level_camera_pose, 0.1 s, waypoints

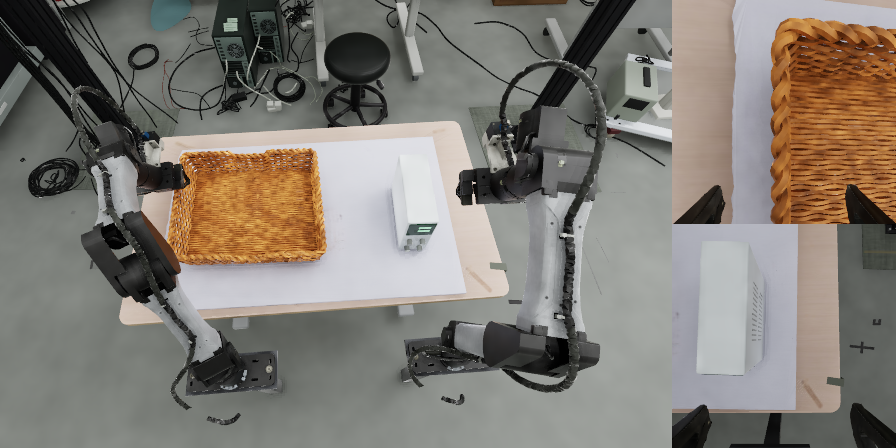R 288 611 389, -5 89 44, 100 2 7, 93. L -438 780 523, 9 91 41, 99 -13 9, 80. Camera 894, -1 89 46, 100 1 0
R572653347495589544600502507093 L390695381509591541599487509080

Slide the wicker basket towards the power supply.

L390699383508591541599487508075
